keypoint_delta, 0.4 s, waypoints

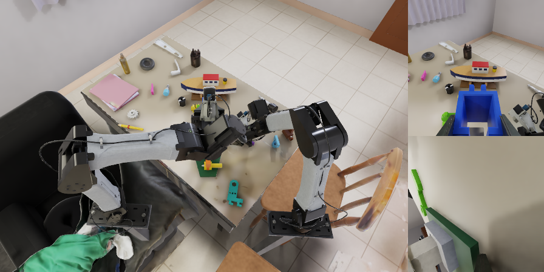R 89 846 498, -75 67 4, 66 75 -7, 0. L 12 578 462, -1 26 97, 100 -2 1, 40. Camera 857, 0 85 53, 100 1 0

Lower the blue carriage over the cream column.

R499499501502502498502502498 L497505500463504498542502500
